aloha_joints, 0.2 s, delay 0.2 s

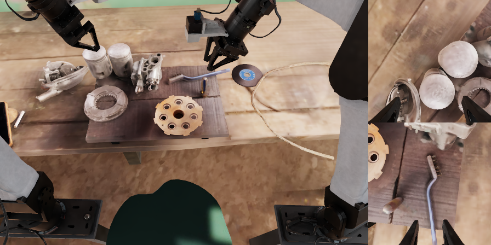R joints 25 122 114 -75 -29 -76, 361 -49 146, -11 48 -87, 98 22 0, 33. L joints -1 102 99 -72 15 45, 383 258 196, 25 -26 -93, -75 -66 -1, 81. Camera -85 6 559, 53 1 -85, 3 -100 0
[-0.025, 1.776, 1.726, -1.257, 0.262, 0.793, 0.85, 0.443, 2.132, 1.982, -1.304, -0.498, -1.324, 0.35]

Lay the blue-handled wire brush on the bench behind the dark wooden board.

[-0.028, 1.781, 1.730, -1.272, 0.281, 0.793, 0.84, 0.444, 2.134, 1.985, -1.310, -0.502, -1.324, 0.34]
